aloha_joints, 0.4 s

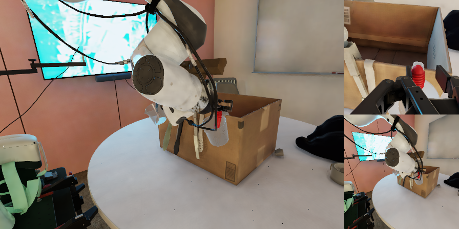R joints -16 12 -5 -125 111 139 43, 670 -150 301, 87 31 -38, 34 -94 2, 40. Camera 233 -560 460, 50 81 -29, 84 -54 -5
[-0.279, 0.207, -0.095, -2.180, 1.943, 2.419, 0.757, 0.46]

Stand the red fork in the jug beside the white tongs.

[-0.305, -0.023, -0.114, -2.279, 1.723, 2.432, 0.983, 0.96]
